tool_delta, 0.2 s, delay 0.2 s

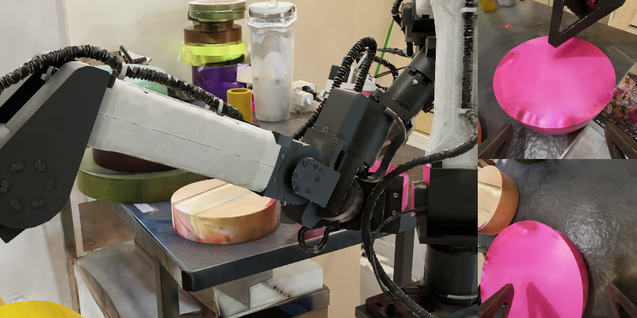R 167 303 910, -65 74 -15, 28 41 87, 93. L 126 320 767, 24 44 86, 96 1 -27, 94. Camera 350, -1 32 95, 100 3 0

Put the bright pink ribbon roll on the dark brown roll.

R499498502501500501501 L492498504501501500500
